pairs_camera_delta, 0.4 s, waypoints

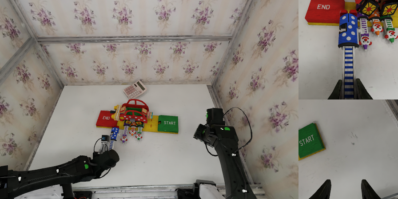R 262 182 786, 4 27 96, 87 46 -16, 50. L -206 271 820, 7 -9 99, 100 5 -7, 22. Camera 878, 1 -65 -76

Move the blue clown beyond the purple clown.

R: position x=+0 y=+0 z=+0 grip=+1 | L: position x=-6 y=-62 z=+74 rotation rx=-0.1 ry=-0.7 rz=+2.0 grip=-22
